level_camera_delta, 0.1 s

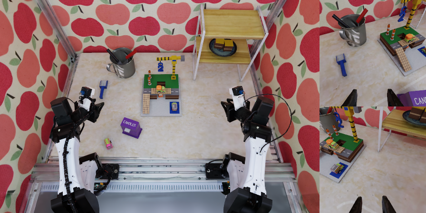R 284 753 435, -37 47 80, 91 0 42, 28. L -288 750 437, 38 46 80, 90 1 -43, 42. Camera 968, -1 87 48, 100 1 0

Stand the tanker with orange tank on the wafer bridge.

R500500500500500500501 L499502500499500500499
